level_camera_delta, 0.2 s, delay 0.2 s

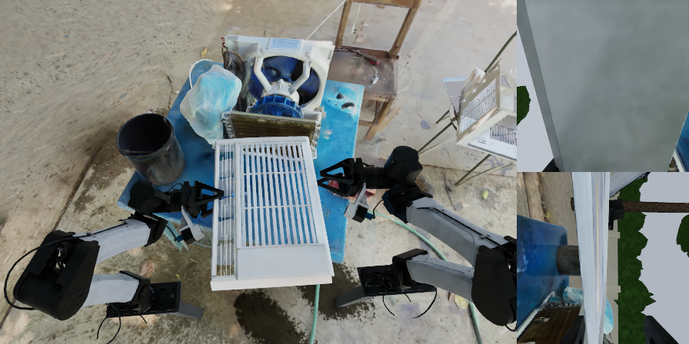R 153 623 345, -100 1 1, -1 -100 -2, 50. L -115 656 306, 100 -6 3, 6 100 -1, 54. Camera 882, -2 86 51, 100 3 0

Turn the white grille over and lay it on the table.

R547504512485512492499 L499496509500494499459
